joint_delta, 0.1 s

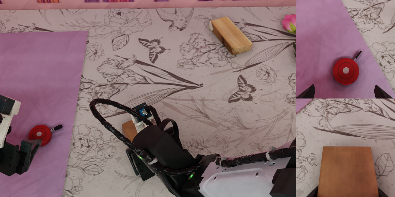R joints 56 113 49 21 20 17, 305 40 24, 67 38 -64, 49 -87 0, 64. L joints 14 69 21 0 26 27, 293 299 68, 68 -28 -68, -39 -92 0, 77. Camera -3 -1 703, 53 5 -85, 2 -100 -4

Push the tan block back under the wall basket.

R484510508503489490490 L500493504486504506501
